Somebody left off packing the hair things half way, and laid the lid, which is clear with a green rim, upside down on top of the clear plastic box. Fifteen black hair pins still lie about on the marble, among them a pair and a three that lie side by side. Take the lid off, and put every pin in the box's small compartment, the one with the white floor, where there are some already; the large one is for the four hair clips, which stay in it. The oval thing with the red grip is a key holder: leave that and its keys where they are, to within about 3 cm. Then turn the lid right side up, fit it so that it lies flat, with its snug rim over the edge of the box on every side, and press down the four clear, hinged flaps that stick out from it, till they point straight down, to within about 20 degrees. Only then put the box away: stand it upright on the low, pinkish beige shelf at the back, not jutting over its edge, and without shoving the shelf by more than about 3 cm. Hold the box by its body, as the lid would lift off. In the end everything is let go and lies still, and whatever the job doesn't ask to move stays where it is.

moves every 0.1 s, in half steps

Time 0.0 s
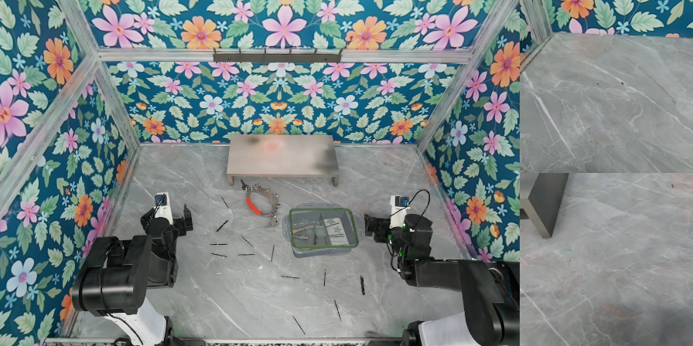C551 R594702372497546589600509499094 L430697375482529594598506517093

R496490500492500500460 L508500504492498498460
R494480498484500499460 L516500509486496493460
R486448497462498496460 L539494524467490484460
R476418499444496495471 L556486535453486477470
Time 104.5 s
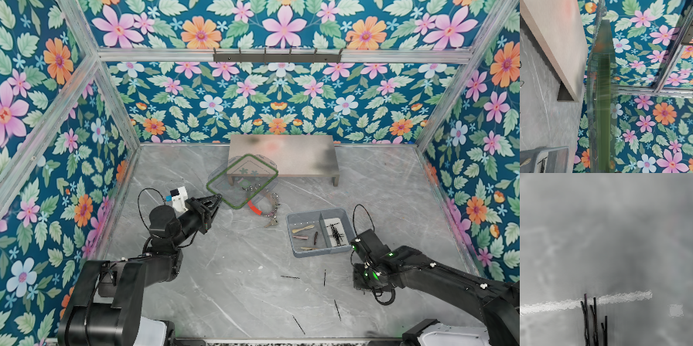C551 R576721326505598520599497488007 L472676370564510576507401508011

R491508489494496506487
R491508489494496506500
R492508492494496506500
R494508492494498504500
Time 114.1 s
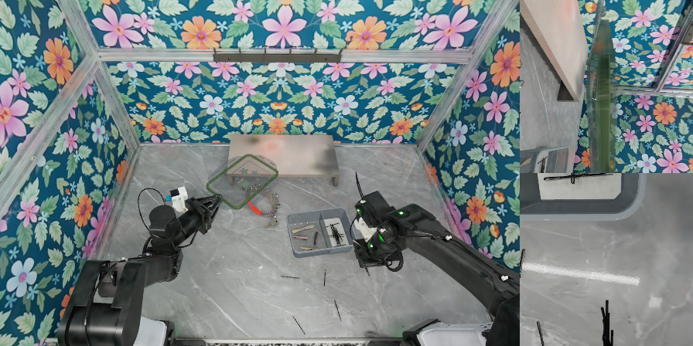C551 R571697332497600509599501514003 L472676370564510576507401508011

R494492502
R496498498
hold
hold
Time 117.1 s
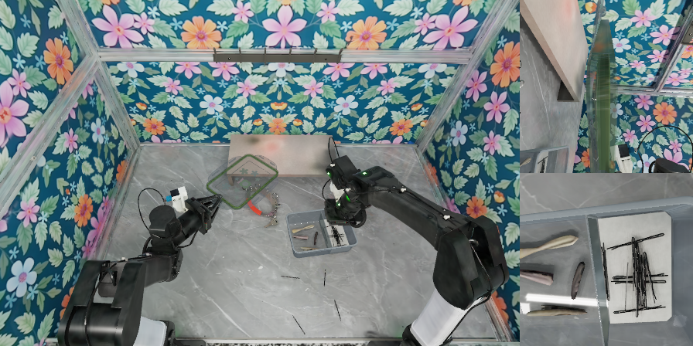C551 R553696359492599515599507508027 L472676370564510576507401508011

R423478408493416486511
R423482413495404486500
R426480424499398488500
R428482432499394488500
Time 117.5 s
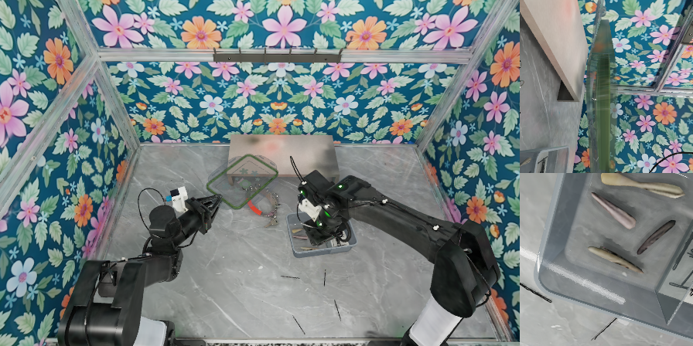C551 R538694345492599508584502554032 L472676370564510576507401508011

R426490430497392488500
R426500430495392484500
R438524436495400484500
R449542445495410486500
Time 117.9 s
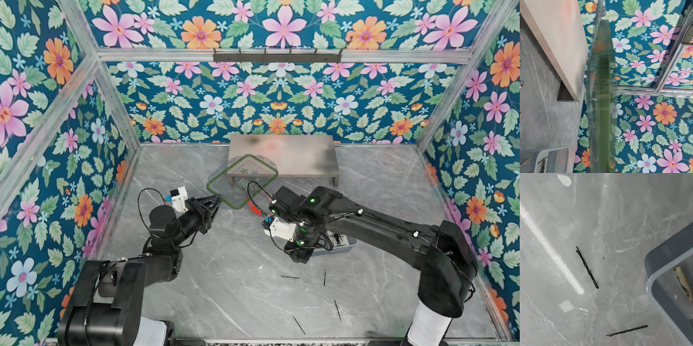C551 R525695334495600502545501589032 L472676370564510576507401508011

R474572464497422486500
R487592483499430490500
R498588494500450492500
R502574500500470496500
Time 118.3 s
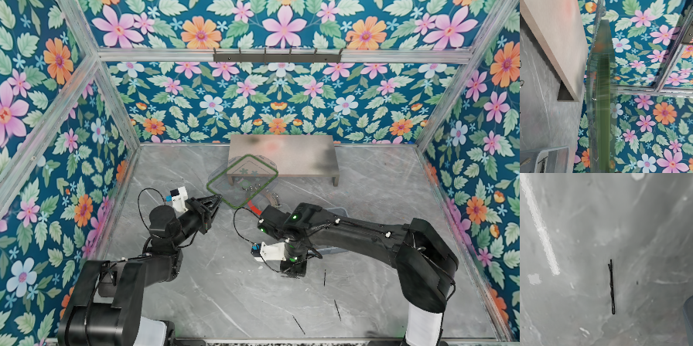C551 R522707330500600498516502599032 L472676370564510576507401508011

R496540504502484500500
R496518504504490500500
R500510502502494500500
R506510498
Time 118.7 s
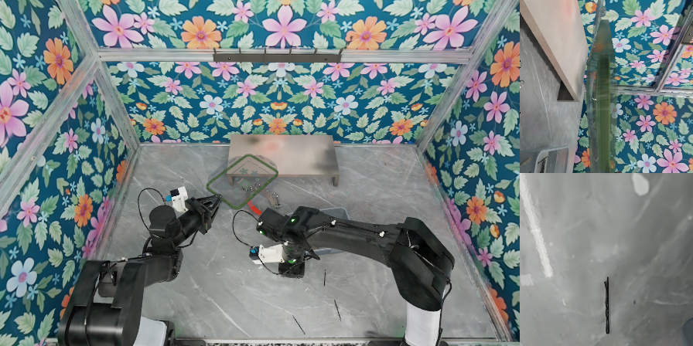C551 R521710331498600499512501599032 L472676370564510576507401508011

R508510496
R510510495500496496500
R510508495
R506506496
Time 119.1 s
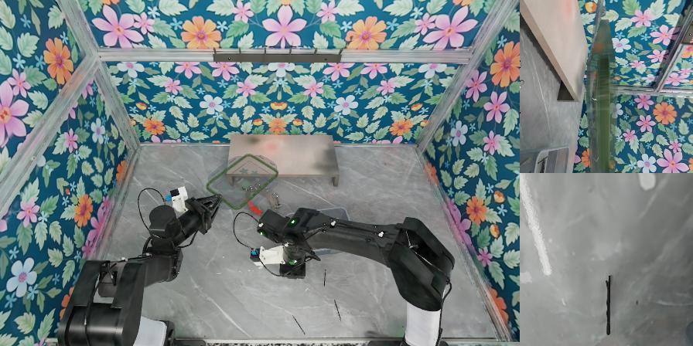C551 R522711331499600499511501599032 L472676370564510576507401508011

hold
hold
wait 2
R502510502500502500496
R502522502
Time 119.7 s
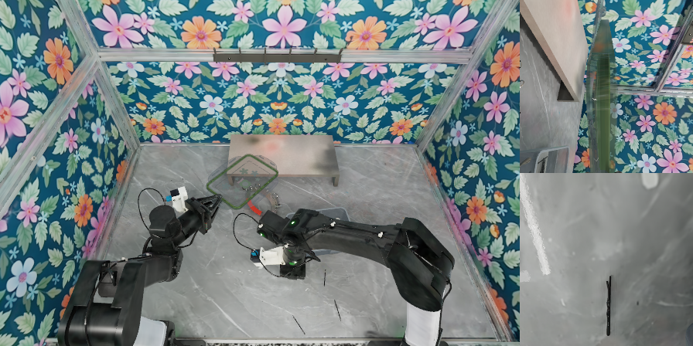C551 R522712331499600500510500599031 L472676370564510576507401508011

R504542504
R504560506498504500500
R502556508
R497544510
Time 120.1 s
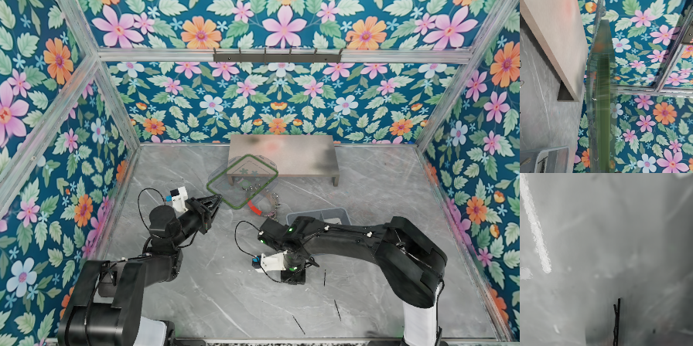C551 R523720330501600498510502599029 L472676370564510576507401508011

R493520512
R493508512
R497504510
R500504506
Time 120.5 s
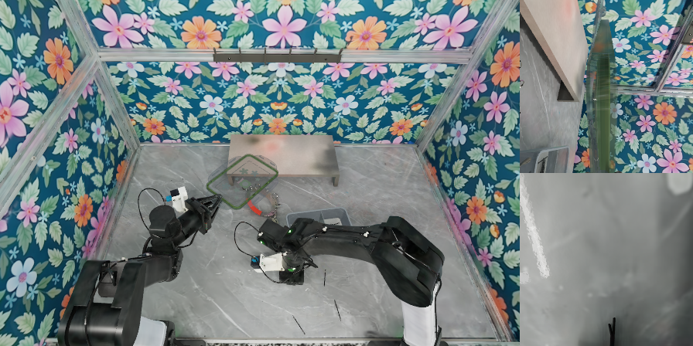C551 R522721330500600499510501599029 L472676370564510576507401508011

R502504504
R504504504
R504504504
R504502504
hold
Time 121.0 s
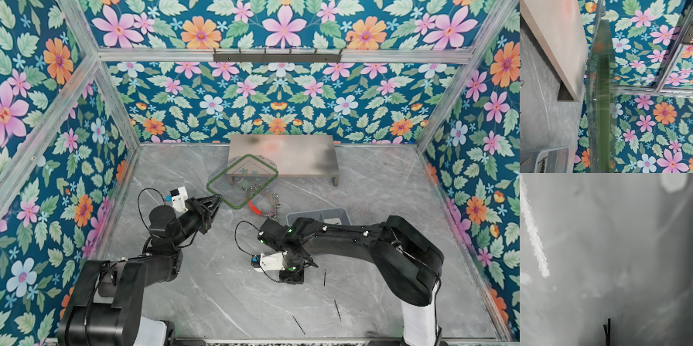C551 R522722331500600499511501599029 L472676370564510576507401508011

hold
R500500502500502498471
R500502502500502498471
R500502500500500498489
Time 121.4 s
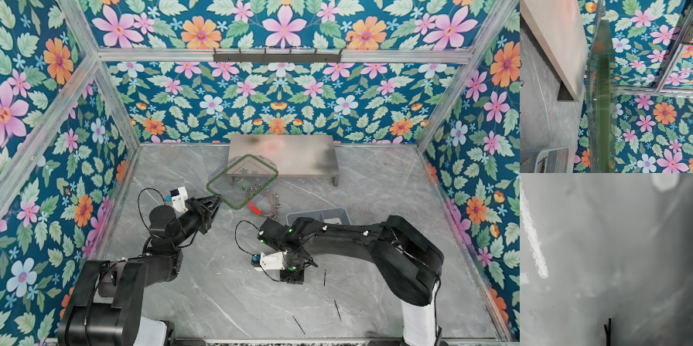C551 R522722331500600500511500599001 L472676370564510576507401508011

R500500498
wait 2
R500488498
R500476498
R500450500500524502499
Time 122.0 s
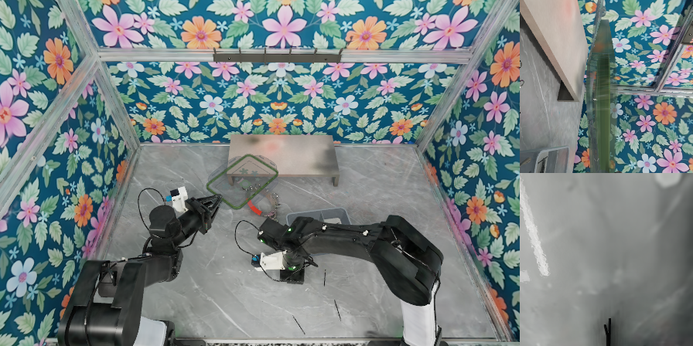C551 R523721331501600499512501599001 L472676370564510576507401508011

R498426502502548506499
R496404504505584512499
R492386504507608516499
R492380504509616519499
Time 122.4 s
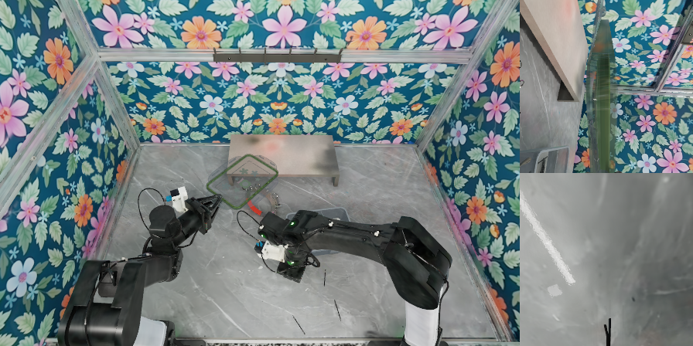C551 R523712331501600500547500589001 L472676370564510576507401508011

R492386504509614519499
R494406500505590516499
R498422498503568512499
R498442498503542510499
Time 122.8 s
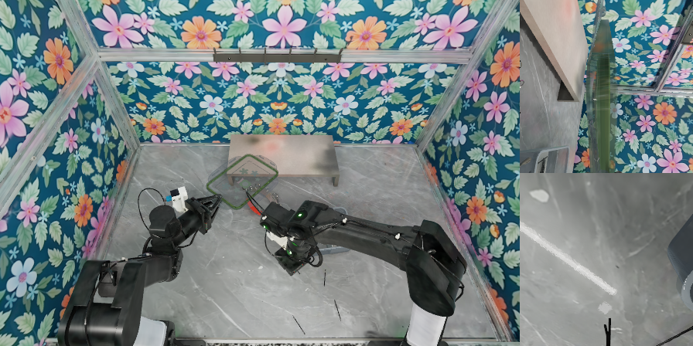C551 R523702331498600503579500562001 L472676370564510576507401508011

R496454500505526510499
R494460500505514512499
R492460502505508512499
R490460503507504512499
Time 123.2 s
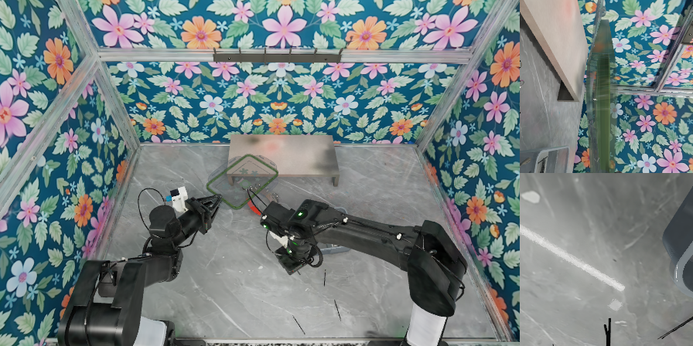C551 R524702331499600502583500556001 L472676370564510576507401508011

R490460503507504512499
R490464503507502512499
R492476504504500508499
R494492502
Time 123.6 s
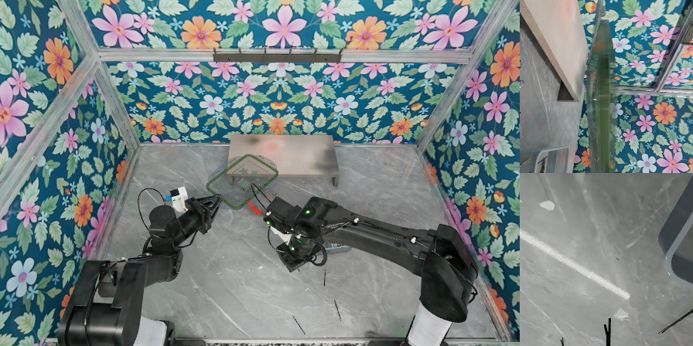C551 R523696331493600506584503555001 L472676370564510576507401508011

R496504500
R500506500
R500508500
R500506500
R500508500
R500506500
R500506500
R500506500
R500506500
R500506500
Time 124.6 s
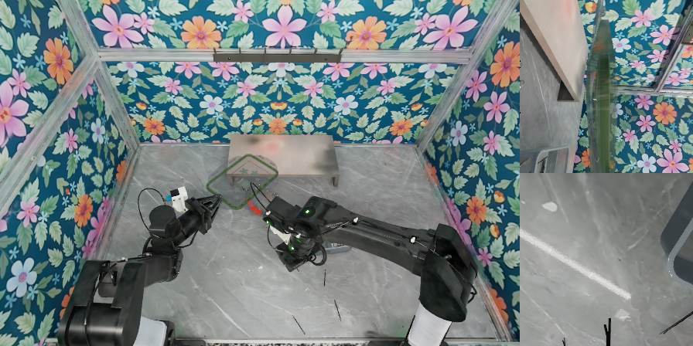C551 R522697331493600505584503555001 L472676370564510576507401508011

hold
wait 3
R511500511502502500499
R525498521
R559494551506510500499
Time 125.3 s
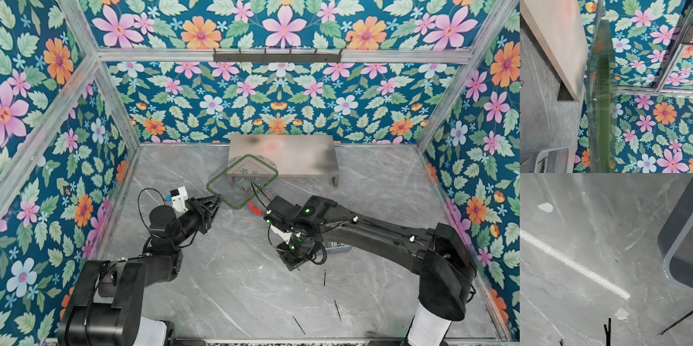C551 R524697333494600505584503554001 L472676370564510576507401508011

R590490577510518503499
R621486599514526503499
R632474610520528505499
R628472613520522505499
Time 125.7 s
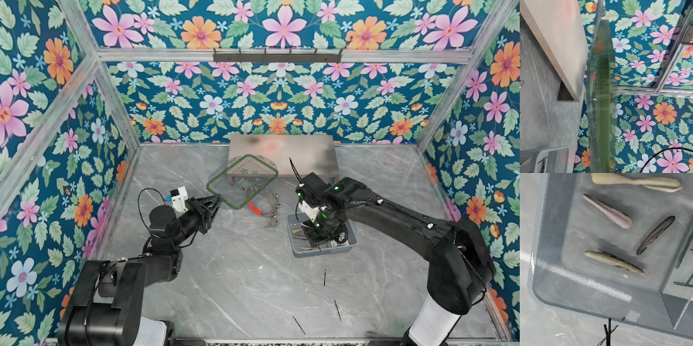C551 R543696349494599509592502538001 L472676370564510576507401508011

R622478609518514501499
R595506586514502499499
R568526572512494501499
R533570552508490500499
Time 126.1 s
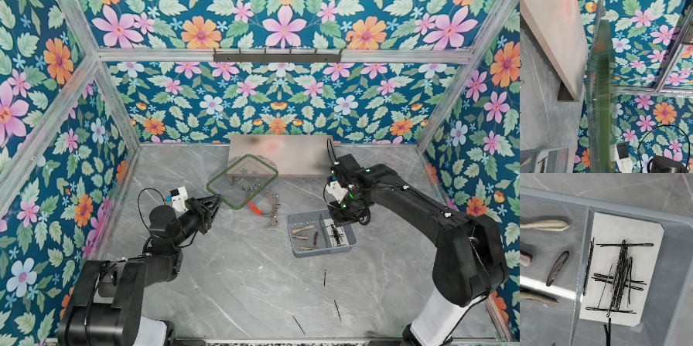C551 R559697363494599515595501531001 L472676370564510576507401508011

R514606533504490500499
R503606516502492500499
R497580514506496500499
R493536520510498503499
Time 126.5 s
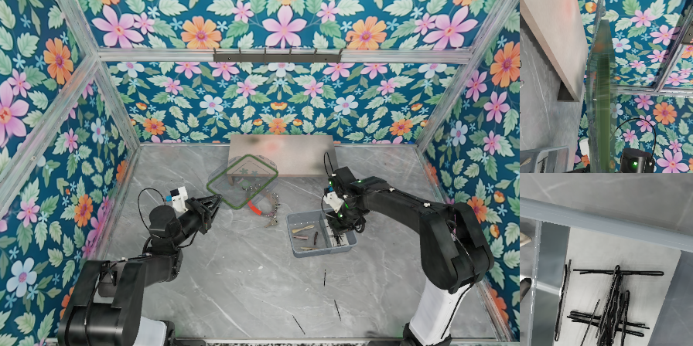C551 R561712364496599512594500534001 L472676370564510576507401508011

R495512520512498503499
R497506512508500502514
R502506504504500502513
R504494498502500500510
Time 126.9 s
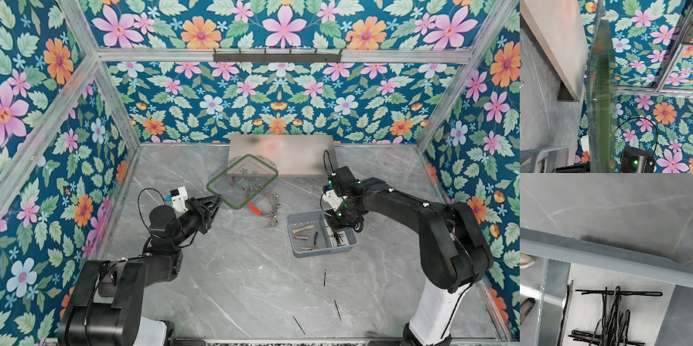C551 R560713366494599516594500535013 L472676370564510576507401508011

R504480494
R503442490
R505402486
R497380474506506502520
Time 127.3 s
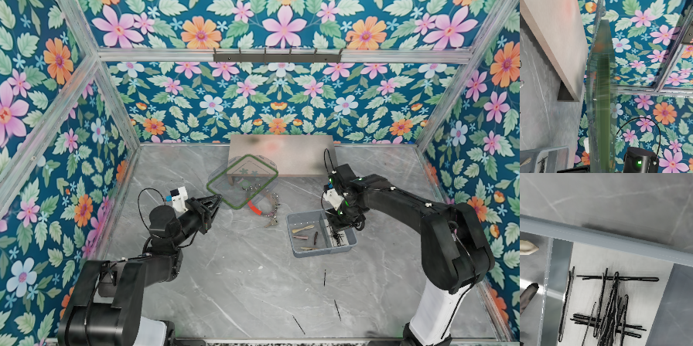C551 R560708365495599514594500535018 L472676370564510576507401508011

R490374457510514503520
R477410413510528501510
R469444384510540499500
R466478360512556499500
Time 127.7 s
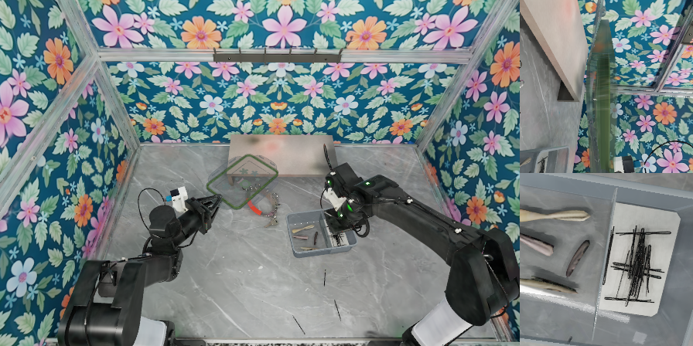C551 R554694353494598521596500528032 L472676370564510576507401508011

R470494354516570499500
R479520381518574499500
R487540407522574501500
R499570442522570501500
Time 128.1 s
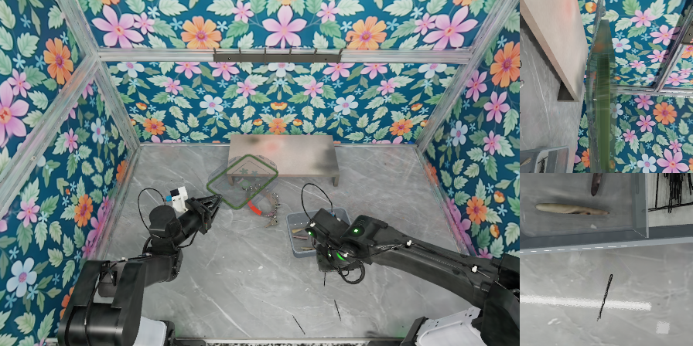C551 R548700330503597525600496504032 L472676370564510576507401508011

R500586466524564503500
R494568492524548507500
R492552506520534507500
R491522516518522507500
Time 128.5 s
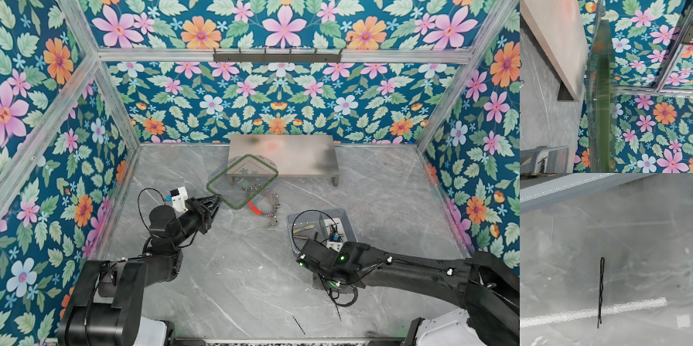C551 R548711324508595529599496484032 L472676370564510576507401508011

R495506516516514505500
R501500512512510503500
R506500508510506499500
R510500507508506496500
